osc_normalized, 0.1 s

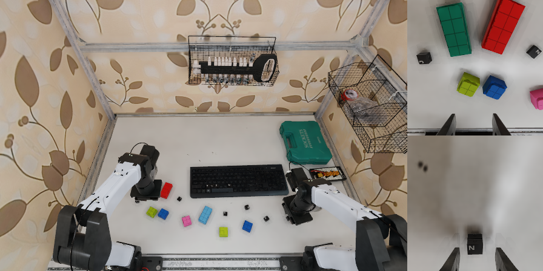R 171 -277 27, -2 1 -100, -96 -26 2, 36. L 218 261 103, -2 0 -100, -1 -100 0, 36. Camera -123 52 905, 63 1 -78, 0 -100 -1

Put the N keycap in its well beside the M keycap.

[0.000, 0.000, 0.000, 0.000, 0.000, 0.000, 0.23, 0.000, 0.000, 0.000, 0.000, 0.000, 0.000, 0.24]
